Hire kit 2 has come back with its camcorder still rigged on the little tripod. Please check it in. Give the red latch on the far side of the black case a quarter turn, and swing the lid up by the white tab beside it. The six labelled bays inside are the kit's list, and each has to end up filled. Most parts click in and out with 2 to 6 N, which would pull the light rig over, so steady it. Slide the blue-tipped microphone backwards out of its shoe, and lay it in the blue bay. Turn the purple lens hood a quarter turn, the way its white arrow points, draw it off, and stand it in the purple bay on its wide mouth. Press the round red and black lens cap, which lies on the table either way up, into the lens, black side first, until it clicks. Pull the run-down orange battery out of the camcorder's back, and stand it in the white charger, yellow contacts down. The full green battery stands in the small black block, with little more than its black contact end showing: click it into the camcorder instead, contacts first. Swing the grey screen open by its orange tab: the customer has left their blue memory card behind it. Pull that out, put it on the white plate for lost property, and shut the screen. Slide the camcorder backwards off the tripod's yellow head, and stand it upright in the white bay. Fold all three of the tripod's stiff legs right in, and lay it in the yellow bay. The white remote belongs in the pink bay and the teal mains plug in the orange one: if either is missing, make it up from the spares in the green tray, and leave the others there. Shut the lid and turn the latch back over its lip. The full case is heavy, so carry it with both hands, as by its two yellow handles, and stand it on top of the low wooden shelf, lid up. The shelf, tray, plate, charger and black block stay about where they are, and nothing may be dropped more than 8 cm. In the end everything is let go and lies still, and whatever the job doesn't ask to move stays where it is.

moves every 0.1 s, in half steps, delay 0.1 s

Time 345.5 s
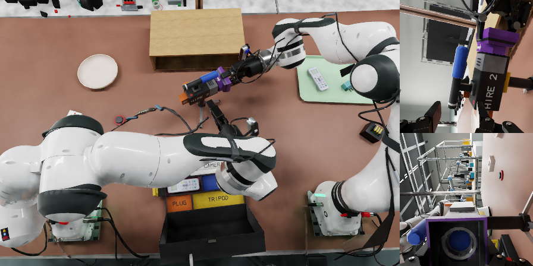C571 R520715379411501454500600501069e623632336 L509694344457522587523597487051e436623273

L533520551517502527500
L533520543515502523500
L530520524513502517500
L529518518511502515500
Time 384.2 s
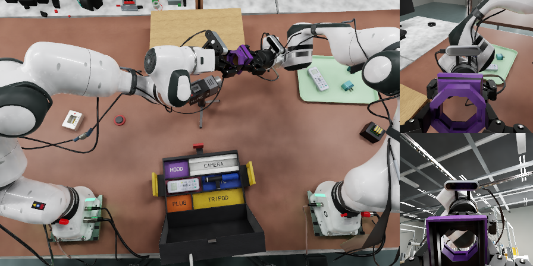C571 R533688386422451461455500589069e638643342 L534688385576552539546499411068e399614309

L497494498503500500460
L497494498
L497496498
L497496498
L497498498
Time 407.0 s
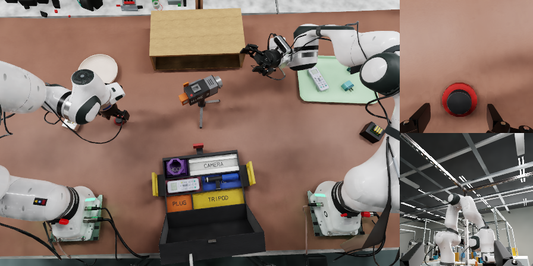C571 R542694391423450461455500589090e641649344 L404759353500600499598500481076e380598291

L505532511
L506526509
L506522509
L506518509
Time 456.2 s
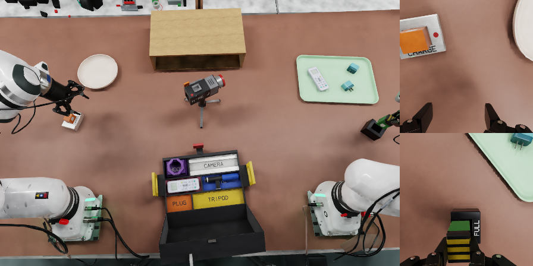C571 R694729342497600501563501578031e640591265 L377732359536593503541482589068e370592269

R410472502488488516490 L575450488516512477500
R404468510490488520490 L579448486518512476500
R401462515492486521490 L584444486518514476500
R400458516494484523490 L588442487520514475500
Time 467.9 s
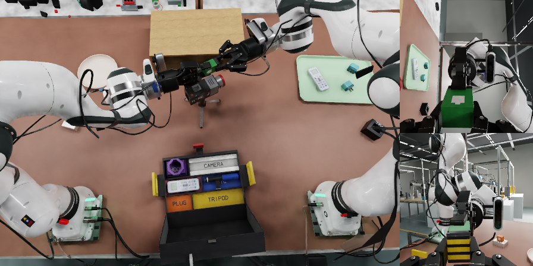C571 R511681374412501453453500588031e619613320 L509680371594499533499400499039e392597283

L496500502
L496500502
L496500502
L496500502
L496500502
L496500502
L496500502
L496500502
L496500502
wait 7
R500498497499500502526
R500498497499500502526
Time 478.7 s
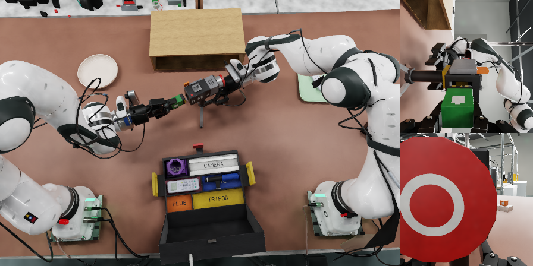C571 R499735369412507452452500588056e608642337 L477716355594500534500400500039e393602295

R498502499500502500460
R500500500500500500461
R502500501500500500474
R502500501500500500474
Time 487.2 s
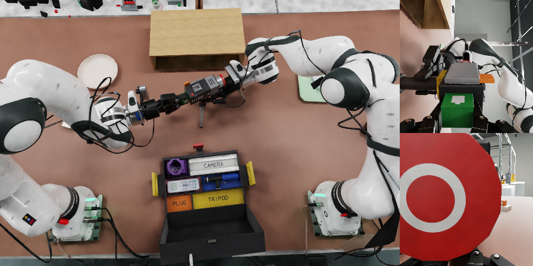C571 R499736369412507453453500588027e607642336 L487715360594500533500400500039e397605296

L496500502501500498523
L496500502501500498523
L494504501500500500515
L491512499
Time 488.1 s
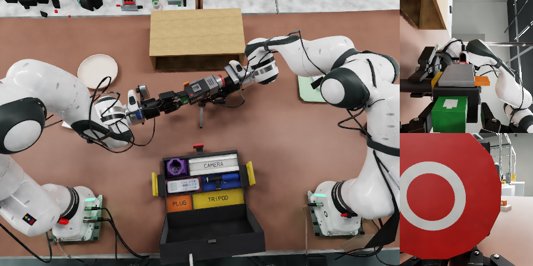C571 R498736368412507453453500588027e607642336 L487714361594499534499400499061e397604296

R503500502 L426494476512504531500
L437480484518506543500
L450466491523510551500
L459460492523512554500
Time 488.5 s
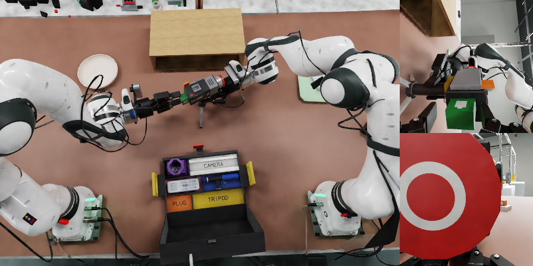C571 R498736368412507453453500588027e607642336 L480716362593509535511401496061e393601292

L466462493525514555500
L473468493525516555500
L480476490524518556500
L483480493522520555500
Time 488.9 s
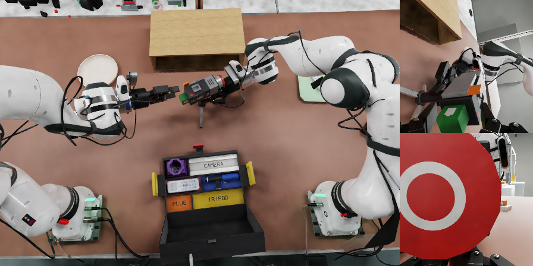C571 R498736368412507453453500588027e607642336 L478710365590529533535408485061e386596281

L486482495519520556465
L487482498517520554465
L487480501517522554467
L487480501519522553483
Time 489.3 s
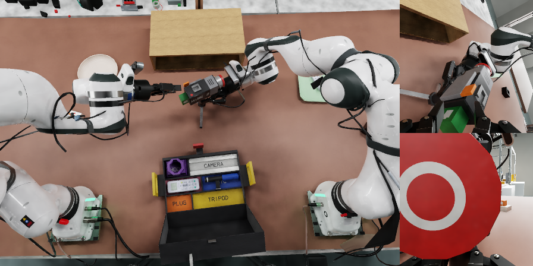C571 R498736368412507453453500588027e607642336 L479706366583548529555421473036e384594275

L488480503519524553500
L488480503517524552500
L490480503515526551500
L490480503515526551500
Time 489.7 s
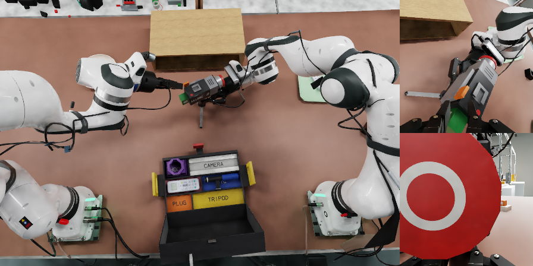C571 R498736368412507453453500588027e607642336 L480703366571566523569439460026e384593273

L490482503514528549500
L490482503512528548500
L489484505511530547500
L489486505508532547500
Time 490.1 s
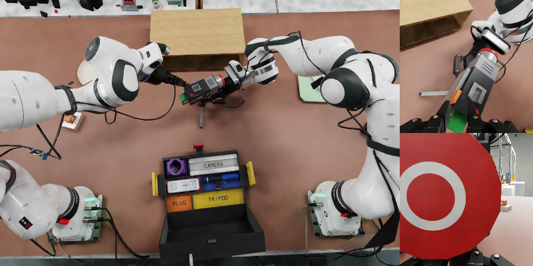C571 R498736368412507453453500588027e607642336 L483699367557580518575459447026e384593272

L487490508506534546500
L486494512503534547500
L490500517502536548500
L491506523499536549500
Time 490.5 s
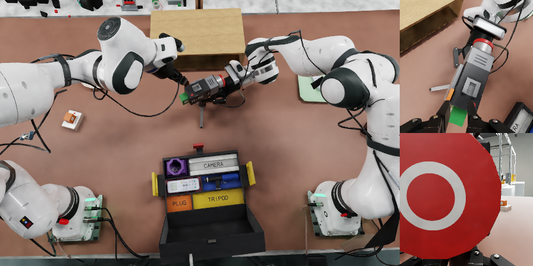C571 R499736369412506453453500588027e608642337 L485694365542590512571476434026e385594273

L495510528499536549500
L494512533497536549500
L494514535497536549500
L493514537495536548500
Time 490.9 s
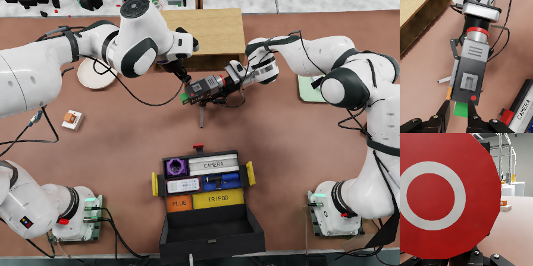C571 R499736369412506453453500588027e608642337 L487691365524597505562489422026e390596278

L493514537496534544500
L490516537495534538500
L485516534498524530500
L481518530499516522500
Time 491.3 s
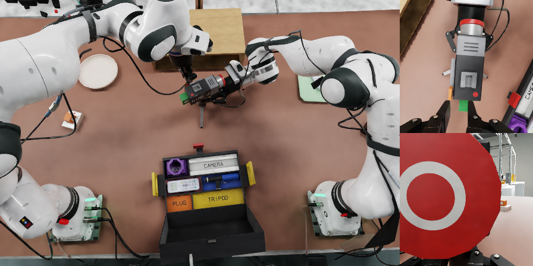C571 R499736369412506453453500588027e608642337 L489691367508600499551495414026e397600285

L476518527503510517500
L471516523503508512500
L468514521503508512500
L466512520503508512500
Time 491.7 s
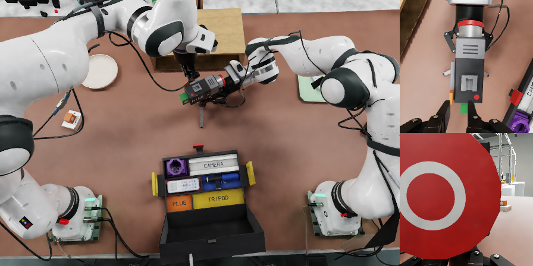C571 R499736369412506453453500588027e608642337 L490691368504600497549496413026e400602288

L472512519503506510500
L481510516503504507500
L490506510
L498504503
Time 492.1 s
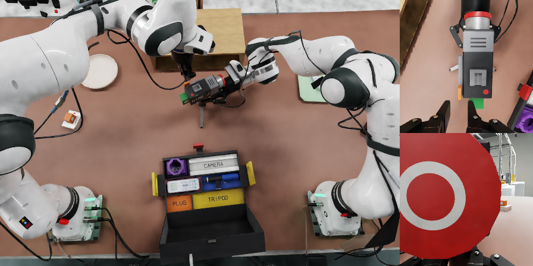C571 R499736369412506453453500588027e608642337 L486693370500600499546499411026e400602288

L500500500
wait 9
L500520497
L498540499
L498552499
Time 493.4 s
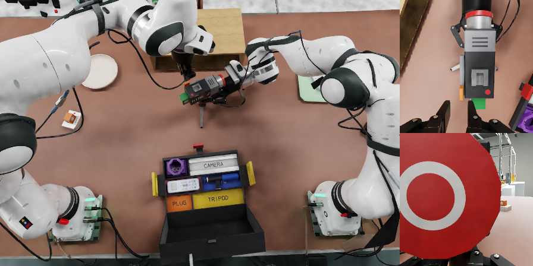C571 R499736369412506453453500588027e608642337 L486693370499600499546500411026e401602289

L500560500
L500558503
L500552503
L500546503
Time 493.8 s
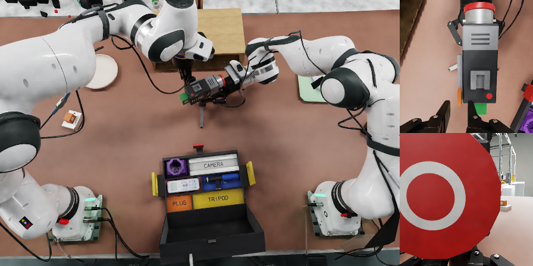C571 R499736369412506453453500588027e608642337 L486701370498600498546499411026e402603290

L500542503
L500530503
L499522504
L499512504
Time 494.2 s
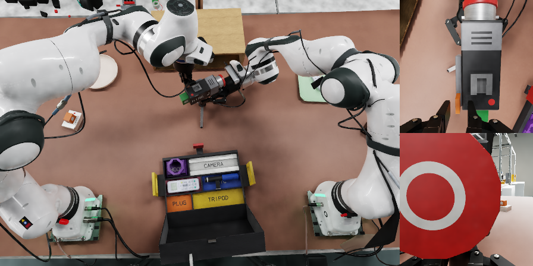C571 R499736369412506453453500588027e608642337 L486705370498600498546499411026e403604291

L499508504
L496508512
L493508520
L491508523502504497500
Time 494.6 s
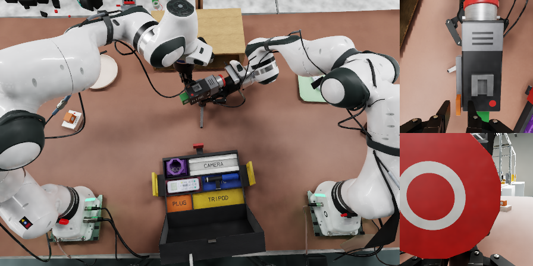C571 R499736369412506453453500588027e608642337 L486706370498600498546499411026e403604291

L490508525501510498500
L493506527501520498500
L495506528500526497500
L497506535500534497500
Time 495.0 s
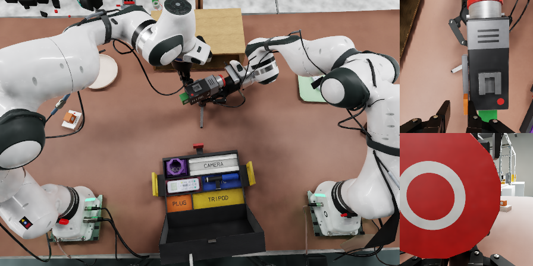C571 R499736369412506453453500588027e608642337 L484706373498600499538500408026e402604292

L498504543500540497500
L502504548500546497500
L507504552500550497500
L511504550498552499500
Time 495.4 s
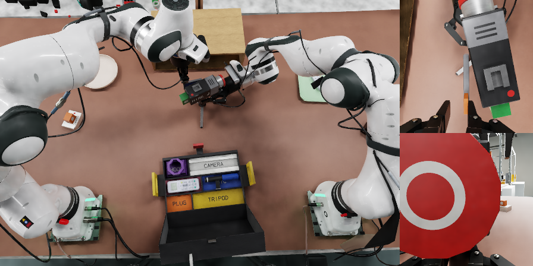C571 R499736369412506453453500588027e608642337 L483706377499600500520500402026e403605293

L514504549498552499500
L518504547497552500500
L522504548497552500500
L526504546497554500500
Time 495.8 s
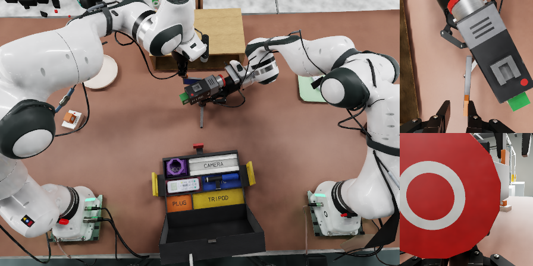C571 R499736369412506453453500588027e608642337 L484706383499600500493500400026e404608297

L529504545498554499500
L531502542497554498500
L532502541497552498500
L535502537497552498500
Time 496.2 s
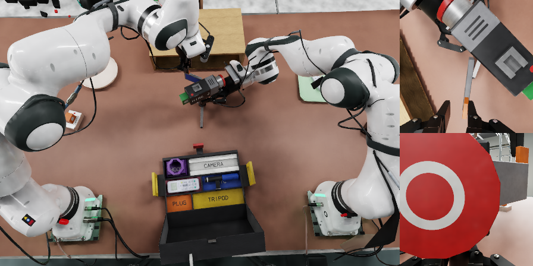C571 R499736369412506453453500588027e608642337 L487707388498600501465500406026e407612302

L539502535497552498500
L543502533497552498500
L545502530497552498500
L545502527497552498500
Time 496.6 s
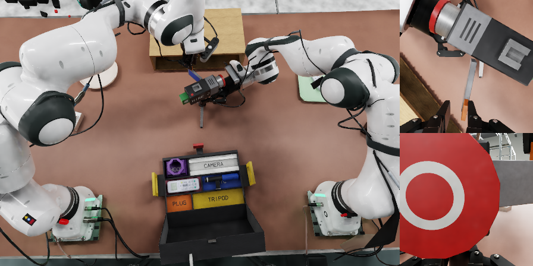C571 R499736369412506453453500588027e608642337 L491707392498600501441500419026e409617306

L544502524497552498500
L533502519497538498500
L531500515495532496500
L528500513495528496500
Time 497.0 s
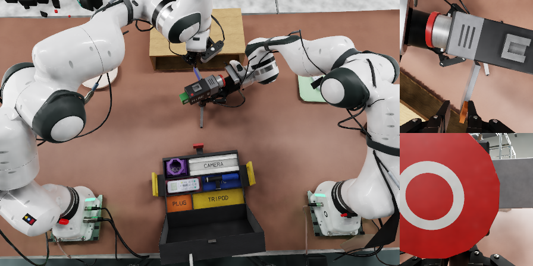C571 R499736369412506453453500588027e608642337 L497707394498600502423499436026e413622309

L526500511497528498500
L523500512497524498500
L523500509497524498500
L524500508497524498500
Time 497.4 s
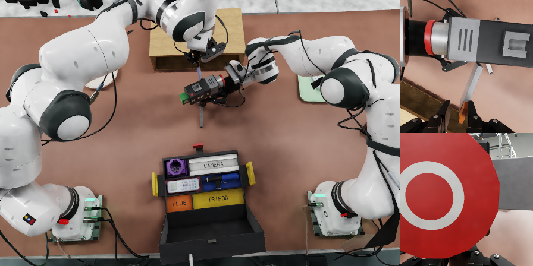C571 R499736369412506453453500588027e607642337 L500707395497600502415499447026e414625311

L524500508497524498500
L520500507497516498500
L513500507497510498500
L510500507498504496500
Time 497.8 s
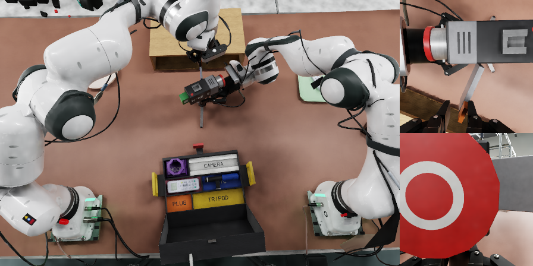C571 R499736369412506453453500588027e607642337 L502707395497600501410498456026e416627312

L505500506
L505500506
L505500506
L505500506
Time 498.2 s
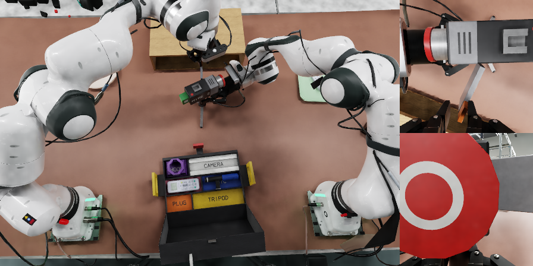C571 R499736369412506453453500588027e607642337 L502707395498600501409498457026e416628312

L504500505
L502500504
hold
hold
